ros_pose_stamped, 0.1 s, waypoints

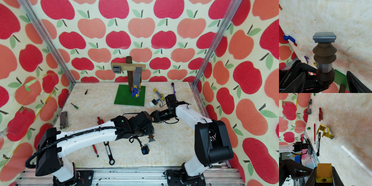R 278 -108 136, -5 86 -50, 31 -46 -83, 24. L 209 -95 150, 32 -45 -83, -4 87 -48, 75. Camera -59 -56 798, 65 0 -76, 0 -100 0
right_pose: {position: {x: 0.2782, y: -0.1077, z: 0.1358}, orientation: {x: -0.853, y: -0.150, z: -0.058, w: 0.496}}
right_gripper: {position: 0.0241}
left_pose: {position: {x: 0.2093, y: -0.0947, z: 0.1501}, orientation: {x: -0.060, y: 0.956, z: -0.244, w: 0.152}}
left_gripper: {position: 0.0745}

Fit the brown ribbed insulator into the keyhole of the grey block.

right_pose: {position: {x: 0.2798, y: -0.1077, z: 0.1406}, orientation: {x: -0.849, y: -0.150, z: -0.063, w: 0.503}}
right_gripper: {position: 0.0000}
left_pose: {position: {x: 0.2089, y: -0.0935, z: 0.1557}, orientation: {x: -0.066, y: 0.953, z: -0.251, w: 0.156}}
left_gripper: {position: 0.0743}
